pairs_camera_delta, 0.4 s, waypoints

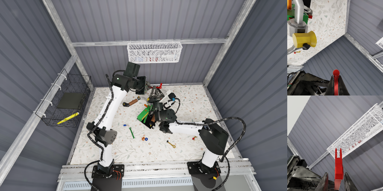R 72 -46 715, -11 -97 22, 68 9 73, 26. L 38 -49 736, 65 9 75, 9 -100 5, 7. Camera 898, -1 -64 -77

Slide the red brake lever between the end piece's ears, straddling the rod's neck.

R: position x=-1 y=+1 z=+3 rotation rx=-0.5 ry=-0.6 rz=-0.6 grip=-1 | L: position x=+0 y=+0 z=+0 rotation rx=+0.1 ry=+0.0 rz=+0.0 grip=-7
